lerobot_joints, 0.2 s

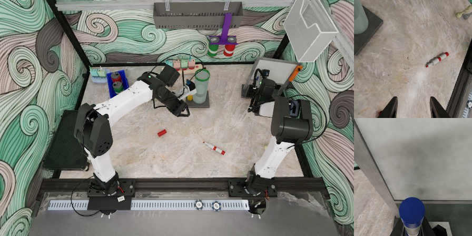R joints -10 109 50 36 0 2, 500 -393 100, 91 -16 -38, -19 -98 -3, 17. L joints -38 104 90 -53 27 11, 288 -18 172, -1 -58 -81, -81 -47 34, 41. Camera -157 2 876, 51 2 -86, 0 -100 -2
{"right_j1.pos": -10.4, "right_j2.pos": 109.0, "right_j3.pos": 50.1, "right_j4.pos": 36.0, "right_j5.pos": 0.3, "right_j6.pos": 1.8, "right_grip.pos": 18, "left_j1.pos": -38.0, "left_j2.pos": 104.1, "left_j3.pos": 90.2, "left_j4.pos": -52.6, "left_j5.pos": 27.4, "left_j6.pos": 11.1, "left_grip.pos": 43}

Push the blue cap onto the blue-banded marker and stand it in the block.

{"right_j1.pos": -10.3, "right_j2.pos": 108.9, "right_j3.pos": 50.1, "right_j4.pos": 35.3, "right_j5.pos": 0.3, "right_j6.pos": 2.0, "right_grip.pos": 0, "left_j1.pos": -38.0, "left_j2.pos": 104.1, "left_j3.pos": 90.2, "left_j4.pos": -52.6, "left_j5.pos": 27.4, "left_j6.pos": 11.1, "left_grip.pos": 44}
